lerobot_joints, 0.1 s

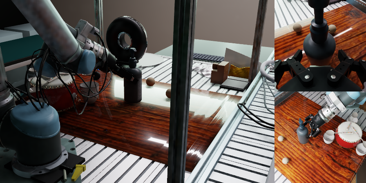R joints 8 -94 142 -184 -119 26, 511 15 94, 68 -39 -62, -50 -87 0, 89. Camera -516 -587 507, 81 45 -37, 49 -87 0
{"j1.pos": 7.9, "j2.pos": -94.0, "j3.pos": 142.3, "j4.pos": -184.3, "j5.pos": -119.0, "j6.pos": 26.0, "grip.pos": 100}

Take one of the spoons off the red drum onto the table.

{"j1.pos": 12.7, "j2.pos": -105.9, "j3.pos": 142.2, "j4.pos": -169.5, "j5.pos": -120.8, "j6.pos": 27.8, "grip.pos": 96}
